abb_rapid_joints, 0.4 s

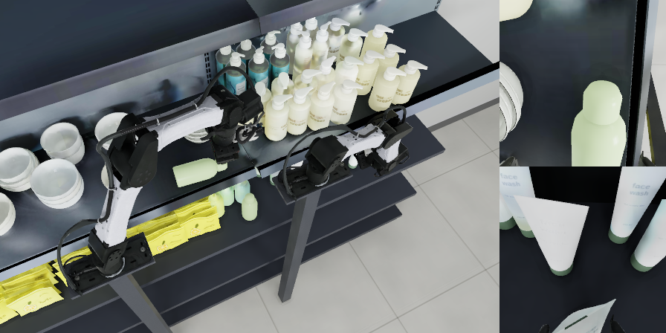R joints -80 202 121 6 -54 -73, 208 -694 -372, 83 -2 -55, 0 -100 4, 35. L joints -75 121 105 -75 -14 21, 151 -71 110, 25 5 -97, -96 9 -25, 75. Camera -516 156 1116, 48 -23 -84, -43 -90 0
T_ROB_R: MoveAbsJ [-79.8,201.6,121.1,6.2,-54.4,-73.1], vmax, fine, tool0;
T_ROB_R: g_MoveTo 35.2;
T_ROB_L: MoveAbsJ [-74.7,120.6,105.4,-74.7,-14.3,20.6], vmax, fine, tool0;
T_ROB_L: g_MoveTo 74.9;

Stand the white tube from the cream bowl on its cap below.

T_ROB_R: MoveAbsJ [-78.6,204.6,123.2,6.1,-57.8,-71.0], vmax, fine, tool0;
T_ROB_R: g_MoveTo 0.0;
T_ROB_L: MoveAbsJ [-74.4,122.1,105.9,-74.6,-12.9,20.9], vmax, fine, tool0;
T_ROB_L: g_MoveTo 73.6;
